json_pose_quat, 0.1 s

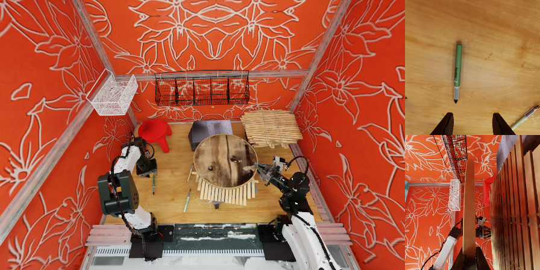R 236 -193 235, 70 71 0, 0 0 -100, 9. L 267 334 101, 0 -12 -99, 30 -95 11, 42. Camera -159 35 909, 66 2 -75, 0 -100 -3
{"right": {"position": [0.236, -0.193, 0.235], "rotation": [0.653, -0.656, 0.269, -0.268], "gripper": 0.009}, "left": {"position": [0.267, 0.334, 0.101], "rotation": [0.058, 0.987, 0.150, -0.008], "gripper": 0.042}}

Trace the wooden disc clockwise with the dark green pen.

{"right": {"gripper": 0.000}, "left": {"position": [0.220, 0.344, 0.079], "rotation": [0.013, 0.986, 0.097, -0.135], "gripper": 0.040}}
